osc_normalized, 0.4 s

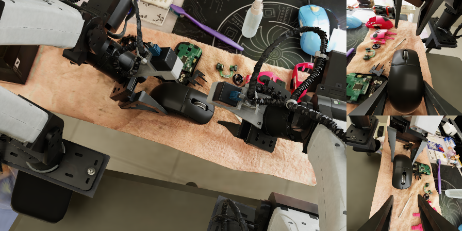R 169 -74 86, 16 74 -65, 97 1 26, 47. L 172 42 48, -3 -82 -57, -100 -2 7, 63. Camera -104 -74 720, 34 13 -93, 35 -94 0

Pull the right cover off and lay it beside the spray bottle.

[-0.001, 0.001, 0.000, -0.004, -0.009, -0.001, 0.01, 0.004, -0.002, 0.002, 0.007, 0.001, 0.008, -0.05]
